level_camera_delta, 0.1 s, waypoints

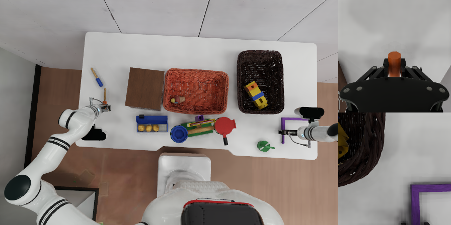R 558 939 -23, 1 100 0, 100 -1 -3, 32. L -314 895 101, -6 97 25, -100 -6 2, 18. Camera 955, -1 100 8, 100 1 0

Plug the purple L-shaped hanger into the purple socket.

R501500499499500502501 L500499499500500500482
